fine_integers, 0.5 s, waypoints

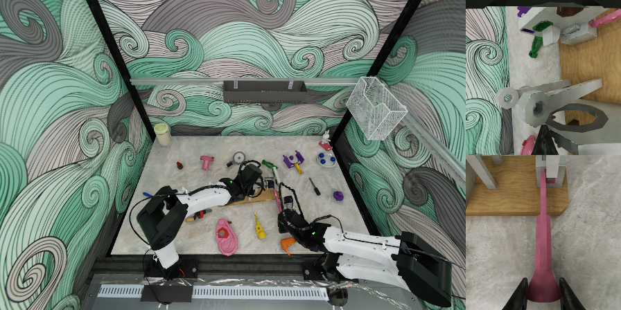R 212 -152 41, 69 13 -71, 17 -99 -2, 33. L 348 -5 138, 72 -27 -64, -67 -2 -74, 0. Camera -132 66 861, 65 1 -76, 1 -100 0
21170,-15234,4095,-28177,-2250,-11635,3250,34782,-452,13780,-17028,18772,-10563,0

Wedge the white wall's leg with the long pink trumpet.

21380,-16032,3895,-28556,-2240,-11496,0,34565,-382,13180,-17084,19160,-10255,0
